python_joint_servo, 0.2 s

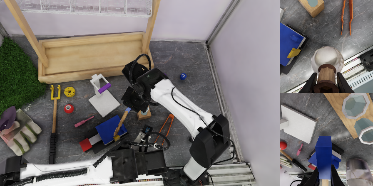R joints 35 104 90 -68 -14 62, 282 -63 135, -2 27 -96, -47 -85 -23, 17. L joints -84 102 89 -60 -20 -52, 97 -80 152, 35 -21 -92, -49 -87 1, 32. Camera 5 -6 865, 42 -13 -90, -6 -99 11
right.servo_j([0.617, 1.824, 1.569, -1.186, -0.237, 1.082])
right.gripper.move(0.017)
left.servo_j([-1.472, 1.778, 1.554, -1.054, -0.341, -0.905])
left.gripper.move(0.032)

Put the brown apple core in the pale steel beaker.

right.gripper.move(0.000)
left.servo_j([-1.456, 1.832, 1.618, -1.111, -0.278, -0.882])
left.gripper.move(0.028)
